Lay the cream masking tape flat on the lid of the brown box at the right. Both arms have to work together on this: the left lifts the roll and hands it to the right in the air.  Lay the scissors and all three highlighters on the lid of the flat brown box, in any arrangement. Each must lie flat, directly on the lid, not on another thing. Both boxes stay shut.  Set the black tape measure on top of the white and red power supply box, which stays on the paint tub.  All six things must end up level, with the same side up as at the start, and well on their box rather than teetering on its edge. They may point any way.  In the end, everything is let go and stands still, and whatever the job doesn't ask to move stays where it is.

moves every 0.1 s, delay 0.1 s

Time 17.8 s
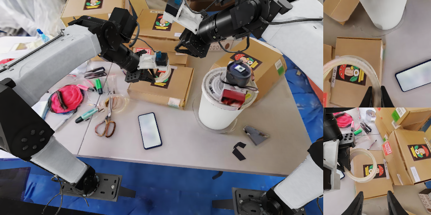C559 R509577352441565548541473587038 L488607343554584508478524405015

L521469473500520493500
L515477477498513493500
L511483483498509494500
L510486487498507494500
L510486489499506493500
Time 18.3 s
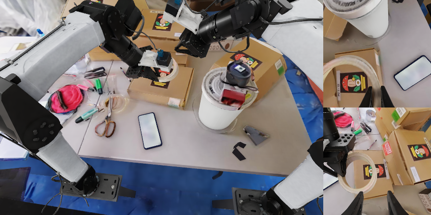C559 R509577352441565548541473587038 L491602338555584499462524411015

L511484490500506493500
L511483490500505492500
L510485491500505493500
L507489493500503494500
L504492495500502496500
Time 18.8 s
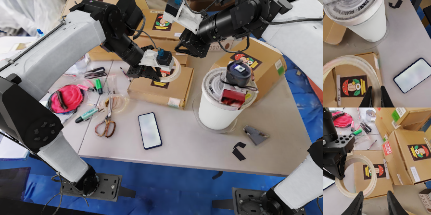C559 R509577352441565548541473587038 L493600337558581496459525412015

L502494497
L500495498
L499495499
L499496500
L499496500
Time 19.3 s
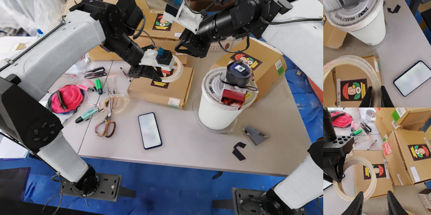C559 R509577352442565548541473587038 L494599336560580495459525412015

L499498500
hold
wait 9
R493508504
R487516508500499500500
R482525512
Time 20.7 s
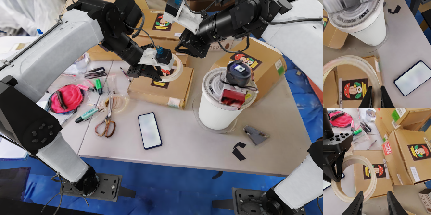C559 R508577352442565548541473587038 L494598336560580495459526413015

R481532515
R485531514
R489525513
R492516510
R493510507
